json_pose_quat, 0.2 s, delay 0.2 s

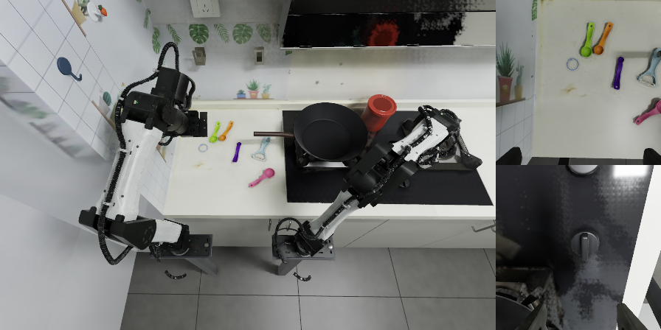R 239 -494 131, 6 6 -100, -100 3 -6, 56. L 275 152 303, 48 -1 -88, 1 -100 2, 94. Camera -168 -45 887, 48 3 -88, 2 -100 -2
{"right": {"position": [0.239, -0.494, 0.131], "rotation": [0.040, -0.698, 0.715, 0.001], "gripper": 0.056}, "left": {"position": [0.275, 0.152, 0.303], "rotation": [0.006, 0.969, 0.008, 0.247], "gripper": 0.094}}

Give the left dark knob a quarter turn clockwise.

{"right": {"position": [0.239, -0.493, 0.136], "rotation": [0.033, -0.702, 0.712, -0.005]}}
